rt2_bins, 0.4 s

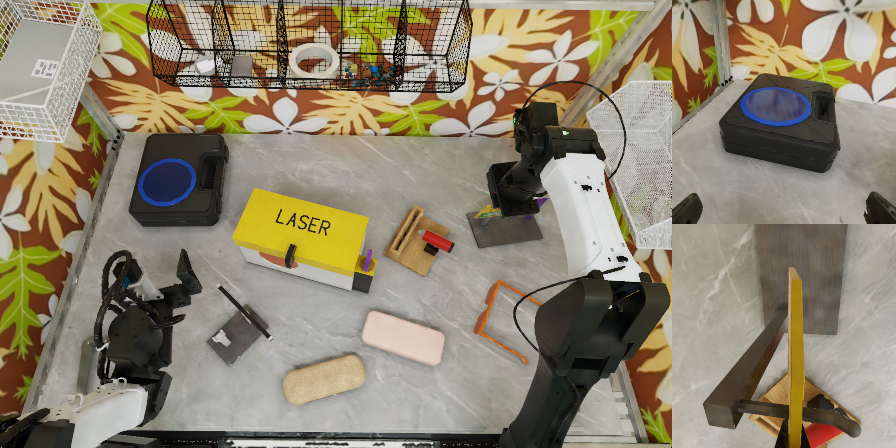R 465 -329 149, 18 -2 -98, -98 -13 -18, 4. L 340 323 136, 97 21 -14, 22 -97 9, 93. Camera 66 -2 834, 46 -1 -89, 1 -100 1

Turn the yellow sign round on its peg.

0 127 128 137 128 129 129 255 128 128 128 128 128 128 0
